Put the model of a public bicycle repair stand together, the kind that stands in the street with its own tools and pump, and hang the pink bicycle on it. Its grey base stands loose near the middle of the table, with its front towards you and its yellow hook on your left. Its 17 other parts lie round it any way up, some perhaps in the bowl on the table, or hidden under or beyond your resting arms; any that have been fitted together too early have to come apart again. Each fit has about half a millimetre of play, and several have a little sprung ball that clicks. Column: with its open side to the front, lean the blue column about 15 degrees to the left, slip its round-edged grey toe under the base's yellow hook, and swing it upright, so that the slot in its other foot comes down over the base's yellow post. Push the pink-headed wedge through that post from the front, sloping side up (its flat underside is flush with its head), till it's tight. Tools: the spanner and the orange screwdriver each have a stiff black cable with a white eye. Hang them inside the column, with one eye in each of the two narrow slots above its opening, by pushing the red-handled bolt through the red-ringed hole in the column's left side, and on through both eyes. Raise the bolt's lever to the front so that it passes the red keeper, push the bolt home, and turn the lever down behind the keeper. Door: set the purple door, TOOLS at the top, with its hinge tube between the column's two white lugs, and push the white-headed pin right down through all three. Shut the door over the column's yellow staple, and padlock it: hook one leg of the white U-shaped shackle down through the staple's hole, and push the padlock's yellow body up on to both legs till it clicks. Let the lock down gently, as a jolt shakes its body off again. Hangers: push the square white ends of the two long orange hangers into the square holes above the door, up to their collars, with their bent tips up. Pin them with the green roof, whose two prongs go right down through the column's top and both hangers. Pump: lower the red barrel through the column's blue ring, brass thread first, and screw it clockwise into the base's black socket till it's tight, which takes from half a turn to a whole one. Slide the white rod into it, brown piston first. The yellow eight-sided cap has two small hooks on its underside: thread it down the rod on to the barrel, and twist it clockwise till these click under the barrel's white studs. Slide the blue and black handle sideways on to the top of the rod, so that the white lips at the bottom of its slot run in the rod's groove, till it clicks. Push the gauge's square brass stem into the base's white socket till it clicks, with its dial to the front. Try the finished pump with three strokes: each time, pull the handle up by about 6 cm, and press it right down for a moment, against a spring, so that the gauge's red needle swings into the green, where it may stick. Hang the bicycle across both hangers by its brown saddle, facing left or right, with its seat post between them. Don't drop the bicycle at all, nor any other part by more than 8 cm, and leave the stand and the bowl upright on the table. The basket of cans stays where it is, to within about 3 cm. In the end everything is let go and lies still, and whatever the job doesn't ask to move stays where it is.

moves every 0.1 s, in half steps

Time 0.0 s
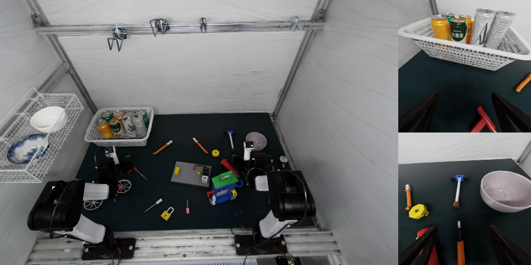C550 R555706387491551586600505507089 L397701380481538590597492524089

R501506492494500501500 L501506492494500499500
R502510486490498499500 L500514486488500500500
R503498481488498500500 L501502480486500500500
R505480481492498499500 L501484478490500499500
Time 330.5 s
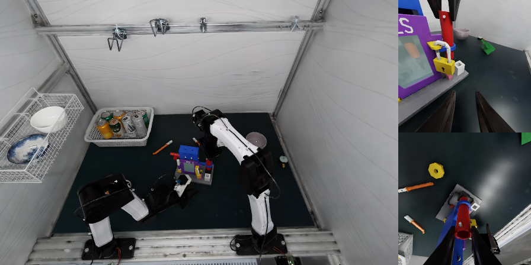C550 R510684368499600497539498408026 L495705341579527555559489420033

R502502502500562498500
R502502502500540498500
R502502502500524498500
R502502502500514498500
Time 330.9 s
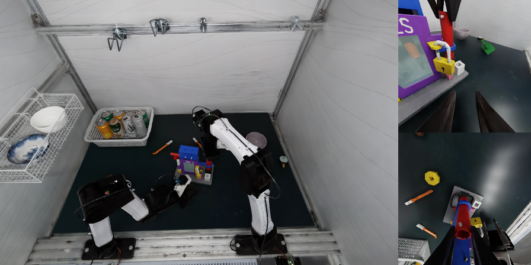C550 R510684368498600497521498402026 L495705341579527555559489420033

R502500502500510498500
R502502502500508498500
R502502502500506498514
R502500502500504498513
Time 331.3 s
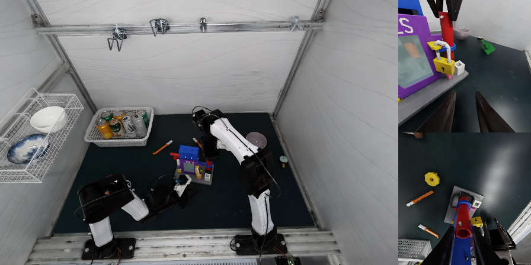C550 R510684368498600498519498402031 L495705341579527555559489420033

R502502502500502498508
R502510502
R504516499495500495500
R504516497495500495500
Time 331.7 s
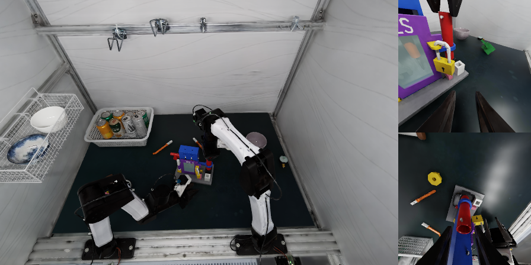C550 R510682368497600500517500402038 L495705341579527555559489420033

R505514495493500495500
R505510493493498495500
R503504495494498497500
R500498500
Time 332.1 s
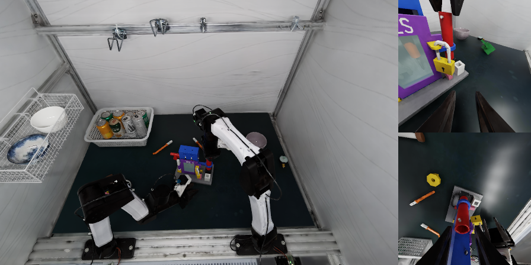C550 R510682368498600499517499402038 L495705341579527555559489420033

R498500502
R496504503496498499500
R498512498
R500514498
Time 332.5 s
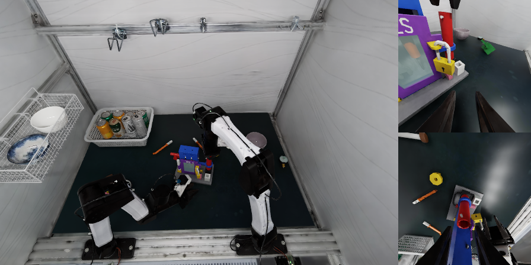C550 R510680368498600500517500401038 L495705341579527555559489420033

R500514500
R500514500
R498514500
R498514500
R498512500
R498508500
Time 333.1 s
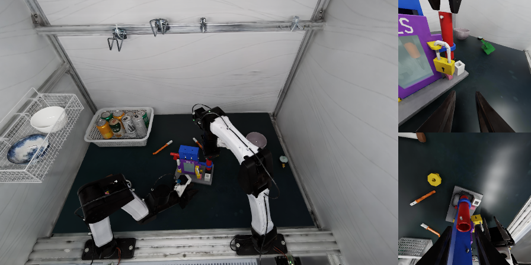C550 R510681368499600498517498402038 L495705341579527555559489420033

hold
hold
hold
R500500498500472500500
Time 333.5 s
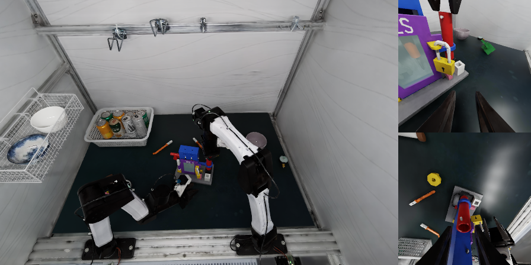C550 R510682368499600498518498402038 L495705341579527555559489420033

R500500498500444500500
R500500498500416500500
R500500498500398500500
R500500498500396500500
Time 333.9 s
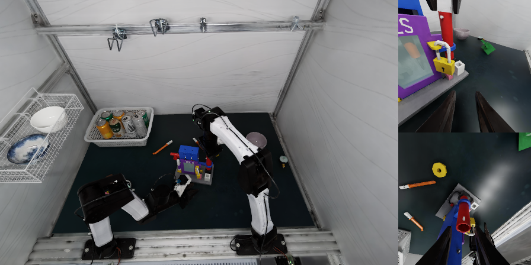C550 R510682368500600497554498416038 L495705341579527555559489420033

R500500498500402500500
R500500498502424500500
R498500500502444500500
R498502502502466502500
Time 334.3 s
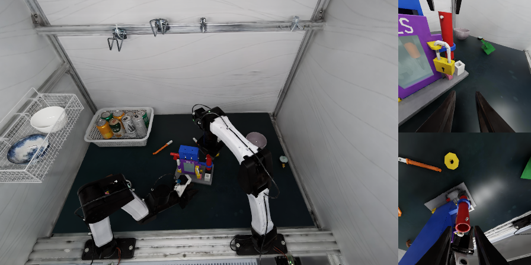C550 R510682368501600497580497440038 L495705341579527555559489420033

R499504504502480502500
R498508502502490502500
R498512500
R498514500
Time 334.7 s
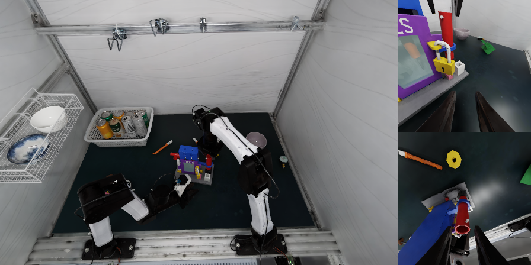C550 R511683367502600496584496445038 L495705341579527555559489420033

R498510500502498502500
R498502502
hold
R498500502504500501495
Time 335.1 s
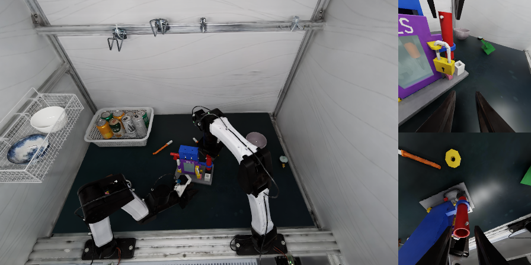C550 R511684367502600496584496446037 L495705341579527555559489420033

R498498502504500501495
R498498502504500501495
R498496502504500501495
R498494502504502501495
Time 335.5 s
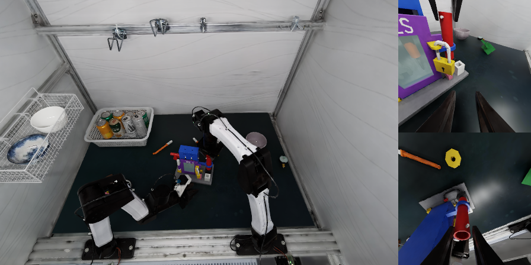C550 R511685367502600496584496446031 L495705341579527555559489420033

R500492502504500501495
R500492500502500502495
R500492500502500502495
R500494500502500502495
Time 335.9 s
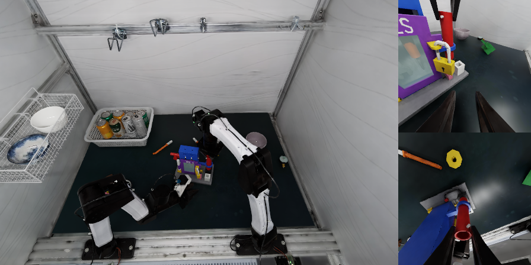C550 R511685368501600497584497446026 L495705341579527555559489420033

R500494500502500502495
R500494500500500500495
R500494500500500500507
R500494500
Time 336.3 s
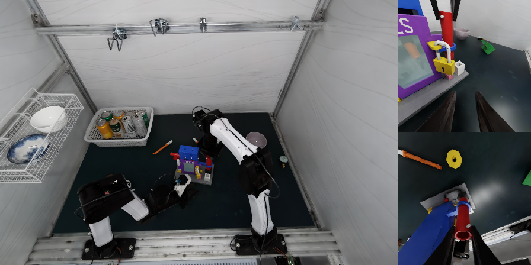C550 R511685368501600497584497446026 L495705341579527555559489420033

R500494500
R500494500
R500494500
R500494500
R500494500
R500494500
R500494500
R500496502502522500500
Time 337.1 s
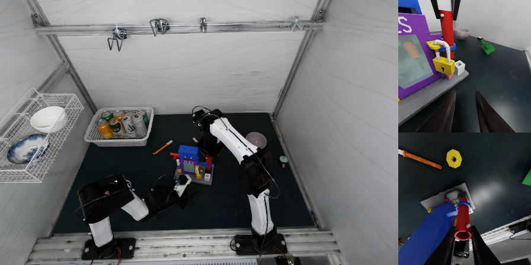C550 R511684367501600497584497445026 L495705341579527555559489420033

R500500502502542500500
R500502502502564502500
R501502504502578502500
R501502504502586502500
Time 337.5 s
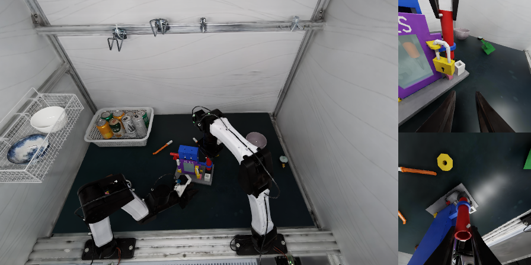C550 R510684367501600496566497425026 L495705341579527555559489420033

R501502504502592502500
R500502502502586502500
R500502502502580500500
R500502502502562500500
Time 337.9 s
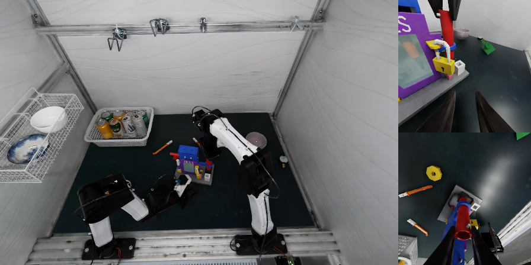C550 R510684367499600496533497406026 L495705341579527555559489420033

R500502502502546500500
R500502502502528500500
R501502504502518500500
R501502504502512500500
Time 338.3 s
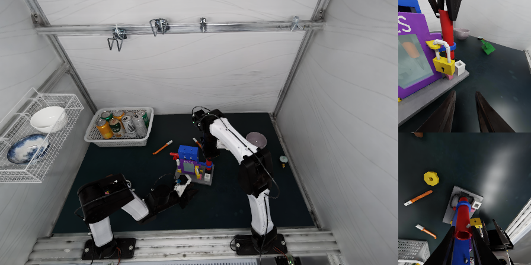C550 R510684367499600496521497402026 L495705341579527555559489420033

R503502504502508500500
R503502504502506500500
R501502504
hold
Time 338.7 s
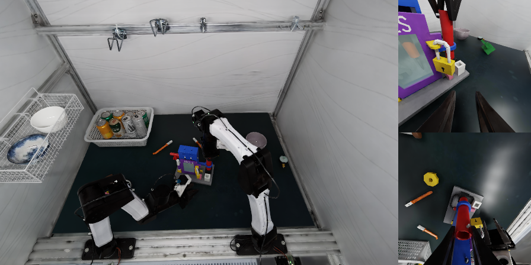C550 R510684367499600497518497402026 L495705341579527555559489420033

hold
R502502502
R500500500
R500500500500498500514
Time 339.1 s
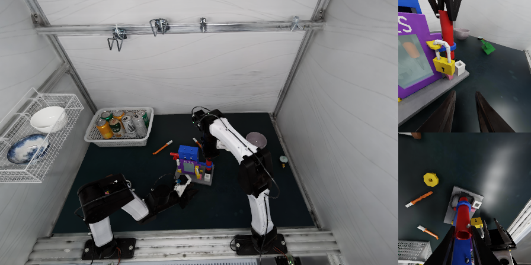C550 R510684367499600497517497402028 L495705341579527555559489420033

R500500500500498500513
R500500500500498500508
R499508496
R499512494494498499500
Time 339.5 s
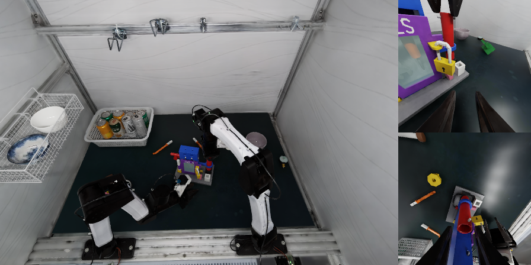C550 R510682368499600499517499401038 L495705341579527555559489420033

R499514494494498499500
R501510492492498499500
R504506487492498497500
R503498490492498497500
R499490492494498499500
R497490496
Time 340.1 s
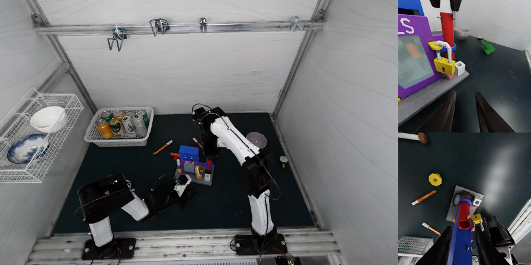C550 R510680368498600500517500401038 L495705341579527555559489420033

R497498496494498499500
R499508494492498497500
R499514494492498497500
R499518494492498497500
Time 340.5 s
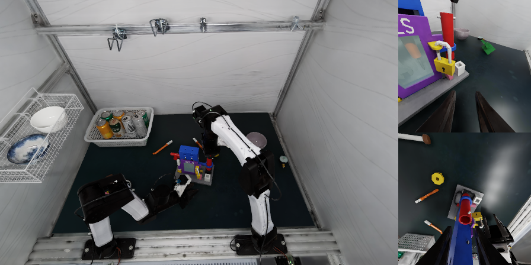C550 R510678368498600501517501401038 L495705341579527555559489420033

R499520496492498497500
R499520496492498497500
R499520496492498497500
R499518494492498497500
R499512496494498499500
R499506496
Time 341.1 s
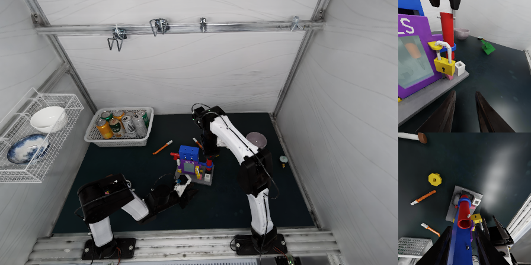C550 R510680368499600498518498402038 L495705341579527555559489420033

hold
hold
hold
hold
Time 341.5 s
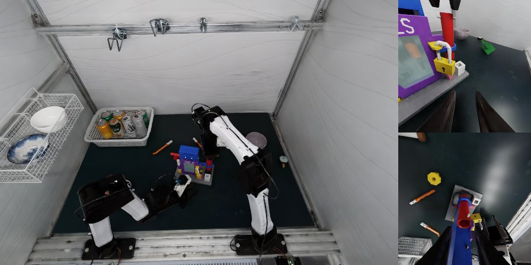C550 R509680368499600497518498402038 L495705341579527555559489420033

R505494495497498496500
R509488493497496494500
R519478505503492494500
R529472520511488492500
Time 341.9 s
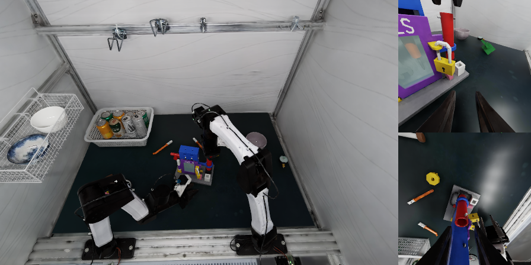C550 R510679367500600496521496402038 L495705341579527555559489420033

R553470535520482485500
R577470546528476480500
R613474547535470473500
R637476544540464468500
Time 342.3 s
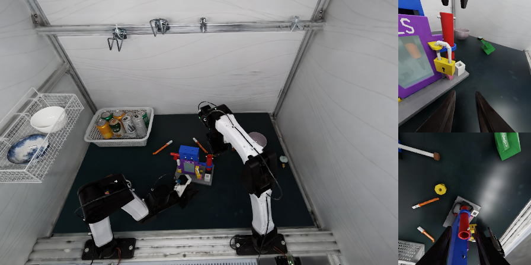C550 R522679370509600502532499405038 L495705341579527555559489420033

R651480542544462466519
R652484550548458465519
R651496554549458461510
R649504558549456459500
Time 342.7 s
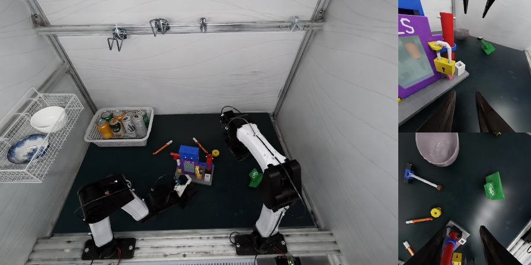C550 R547683370523596517548504412057 L495705341579527555559489420033

R648508562549458459500
R647506569551458459500
R645506573553460458500
R644504575553460456500
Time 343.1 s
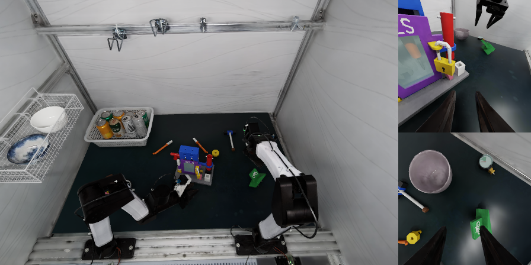C550 R571693371533589532563504423057 L495705341579527555559489420033

R643506573549464457500
R645506571547466457500
R632510563539470462500
R623514556534474467500
